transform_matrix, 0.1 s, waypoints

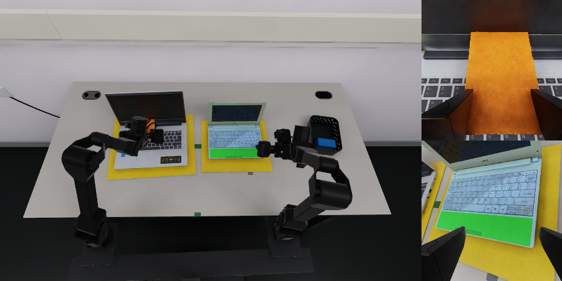R 336 -300 112, 55 46 -70, 19 -88 -43, 80. L 444 227 53, 69 2 -72, 4 -100 1, 56. Camera -143 -39 1000, 50 -3 -86, -2 -100 2
right matrix: 0.811 0.190 0.554 0.336 -0.106 -0.883 0.458 -0.300 0.576 -0.430 -0.695 0.112; gripper: 0.080
left matrix: 0.719 0.038 0.694 0.444 0.036 -0.999 0.018 0.227 0.695 0.012 -0.719 0.053; gripper: 0.056

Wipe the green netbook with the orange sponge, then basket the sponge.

right matrix: 0.811 0.189 0.554 0.335 -0.107 -0.883 0.457 -0.301 0.575 -0.430 -0.696 0.112; gripper: 0.079
left matrix: 0.720 0.038 0.693 0.442 0.038 -0.999 0.016 0.227 0.693 0.015 -0.720 0.047; gripper: 0.040
